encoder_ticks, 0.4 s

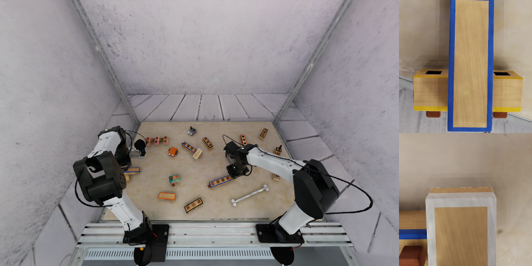R joints 33 100 67 -56 0 13, 260 -137 64, 1 0 -100, 34 -94 0, 31. L joints 24 109 87 -70 -15 84, 300 484 108, -14 23 -96, -87 -49 1, 57. Camera -43 62 784, 65 0 -76, 0 -100 0
2429,3186,2811,1413,2048,2193,31,2317,3286,3035,1252,1878,3004,57

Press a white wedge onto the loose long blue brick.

2429,3214,2782,1446,2049,2194,0,2330,3277,2997,1295,1884,3044,57
